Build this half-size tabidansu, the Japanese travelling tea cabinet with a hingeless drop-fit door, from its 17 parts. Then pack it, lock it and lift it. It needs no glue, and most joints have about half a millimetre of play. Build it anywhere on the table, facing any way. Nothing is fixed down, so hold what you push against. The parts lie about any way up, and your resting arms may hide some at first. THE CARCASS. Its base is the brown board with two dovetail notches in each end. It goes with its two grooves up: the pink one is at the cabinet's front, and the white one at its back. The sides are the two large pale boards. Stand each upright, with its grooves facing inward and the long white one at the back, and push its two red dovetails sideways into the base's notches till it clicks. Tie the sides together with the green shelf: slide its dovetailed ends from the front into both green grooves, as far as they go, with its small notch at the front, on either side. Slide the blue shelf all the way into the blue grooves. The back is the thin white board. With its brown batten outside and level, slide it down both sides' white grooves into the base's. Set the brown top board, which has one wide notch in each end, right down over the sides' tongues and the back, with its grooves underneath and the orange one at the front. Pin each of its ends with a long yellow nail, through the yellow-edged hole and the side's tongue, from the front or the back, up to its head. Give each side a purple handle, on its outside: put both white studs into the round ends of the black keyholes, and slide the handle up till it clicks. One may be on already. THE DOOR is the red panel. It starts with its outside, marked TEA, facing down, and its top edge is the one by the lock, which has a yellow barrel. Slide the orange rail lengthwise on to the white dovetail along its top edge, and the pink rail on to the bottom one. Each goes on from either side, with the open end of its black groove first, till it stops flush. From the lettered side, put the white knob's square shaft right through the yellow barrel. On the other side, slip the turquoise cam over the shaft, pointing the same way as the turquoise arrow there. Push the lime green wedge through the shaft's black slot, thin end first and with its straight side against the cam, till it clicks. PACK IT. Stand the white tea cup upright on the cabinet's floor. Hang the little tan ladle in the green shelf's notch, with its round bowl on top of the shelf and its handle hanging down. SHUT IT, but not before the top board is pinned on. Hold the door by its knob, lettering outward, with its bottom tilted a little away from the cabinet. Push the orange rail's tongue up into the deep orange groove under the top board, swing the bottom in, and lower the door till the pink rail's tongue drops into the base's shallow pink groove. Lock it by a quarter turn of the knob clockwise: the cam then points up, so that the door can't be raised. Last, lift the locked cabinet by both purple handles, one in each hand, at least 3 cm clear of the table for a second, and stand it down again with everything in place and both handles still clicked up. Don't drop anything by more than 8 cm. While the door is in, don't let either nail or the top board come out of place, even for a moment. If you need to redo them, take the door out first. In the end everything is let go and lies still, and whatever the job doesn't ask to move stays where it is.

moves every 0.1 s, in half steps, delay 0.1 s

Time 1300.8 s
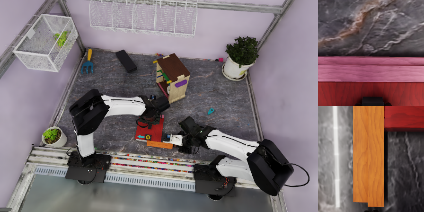C560 R528726314457590505513501599000 L496724351503597525599500487018

R481496506 L496506498
R483496508 L496506498
R481496510 L496506498
R479496512504504504500 L496506498
